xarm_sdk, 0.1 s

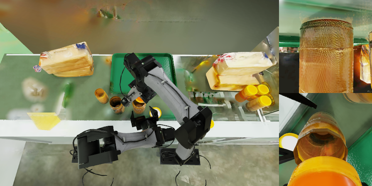R 279 -19 172, 0 1 -100, 73 68 0, 74. L 219 -22 90, 85 26 -46, -29 96 -1, 92. Camera 19 -2 813, 39 -1 -92, 2 -100 2
right.set_servo_cartesian([278.9, -18.9, 171.6, 179.9, -0.3, 132.9])
right.set_gripper_position(688)
left.set_servo_cartesian([218.9, -21.8, 89.7, -178.9, 62.4, -162.0])
left.set_gripper_position(850)

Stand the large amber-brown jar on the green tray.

right.set_servo_cartesian([278.9, -19.2, 171.6, 179.9, -0.2, 132.9])
right.set_gripper_position(315)
left.set_servo_cartesian([218.9, -19.9, 89.6, -180.9, 63.0, -163.7])
